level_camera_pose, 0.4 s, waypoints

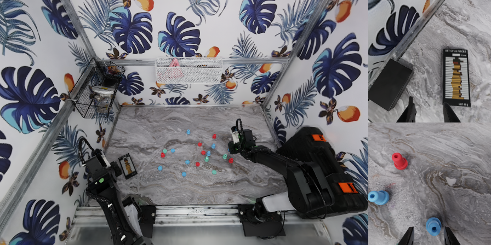R 282 804 472, -14 77 62, 98 0 22, 32. L -368 727 288, -36 77 53, 83 0 57, 33. Camera 884, 0 78 63, 100 1 0
R570701368486577562598500522032 L408682322464577553583500557033

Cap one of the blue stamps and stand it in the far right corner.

R572713368487578562598500521033 L408682322464577553583500556033
